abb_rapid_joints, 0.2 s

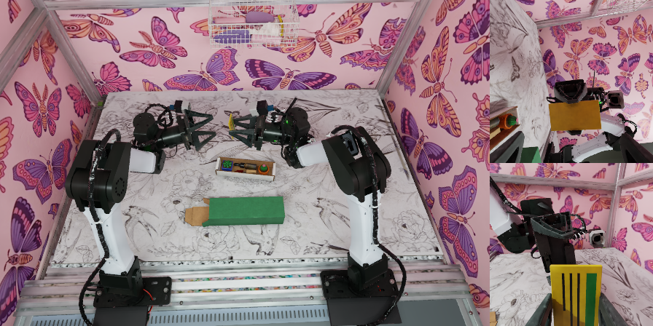R joints 23 122 65 65 -57 5, 415 21 194, 17 98 7, 98 -17 0, 39. L joints -8 116 56 66 68 -87, 422 91 191, 25 -97 4, -13 1 99, 89. Camera -156 9 877, 54 -2 -84, -4 -100 0
T_ROB_R: MoveAbsJ [22.8,122.0,64.7,64.7,-57.4,5.2], vmax, fine, tool0;
T_ROB_R: g_MoveTo 38.9;
T_ROB_L: MoveAbsJ [-7.7,116.3,55.5,65.8,67.6,-87.0], vmax, fine, tool0;
T_ROB_L: g_MoveTo 88.6;

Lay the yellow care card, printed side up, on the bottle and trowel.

T_ROB_R: MoveAbsJ [21.3,116.6,64.3,48.1,-59.9,-4.6], vmax, fine, tool0;
T_ROB_R: g_MoveTo 32.5;
T_ROB_L: MoveAbsJ [-6.3,111.9,54.1,51.5,65.5,-67.6], vmax, fine, tool0;
T_ROB_L: g_MoveTo 89.2;
